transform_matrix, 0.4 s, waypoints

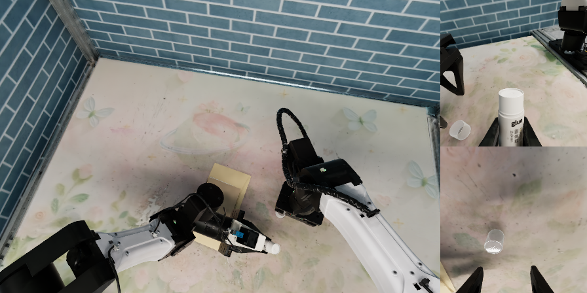R 333 -139 69, -1 0 -100, -21 -98 1, 48. L 239 -77 87, -13 -95 -28, -98 17 -13, 24. Camera 159 6 763, 41 8 -91, 19 -98 0
right matrix: 0.977 -0.214 -0.008 0.333 -0.214 -0.977 -0.004 -0.139 -0.007 0.006 -1.000 0.069; gripper: 0.048
left matrix: -0.168 -0.978 -0.126 0.239 -0.254 0.167 -0.953 -0.077 0.952 -0.128 -0.277 0.087; gripper: 0.024

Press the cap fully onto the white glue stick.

right matrix: 0.966 -0.258 0.000 0.338 -0.258 -0.966 -0.004 -0.121 0.001 0.004 -1.000 0.076; gripper: 0.050
left matrix: -0.180 -0.979 -0.094 0.241 -0.259 0.140 -0.956 -0.073 0.949 -0.147 -0.279 0.095; gripper: 0.012
